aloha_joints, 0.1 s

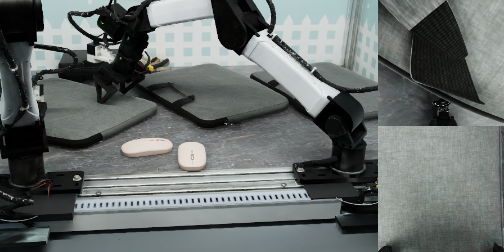R joints 50 148 134 -47 0 0, 389 169 44, 30 37 -88, 77 -63 0, 78. L joints 16 62 26 -42 3 27, 172 347 17, 20 0 -98, -17 -98 -3, 8. Camera -865 74 502, 91 -7 -40, -8 -100 0
[0.280, 1.085, 0.448, -0.733, 0.059, 0.474, 0.08, 0.880, 2.580, 2.332, -0.820, 0.001, -0.006, 0.85]

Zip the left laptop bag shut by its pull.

[0.001, 0.992, 0.373, -0.939, 0.024, 0.095, 0.00, 0.881, 2.606, 2.309, -0.849, 0.003, -0.006, 0.85]
